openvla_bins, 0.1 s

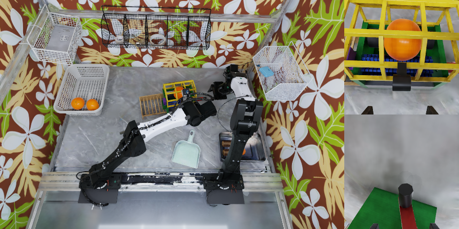R 226 -113 1091, -45 22 87, 18 97 -15, 45. L 65 -45 957, -17 -37 91, 98 -17 11, 48. Camera 981, 2 -49 -87

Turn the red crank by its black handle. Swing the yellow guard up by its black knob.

128 128 128 128 128 128 126 128 128 128 128 128 128 131
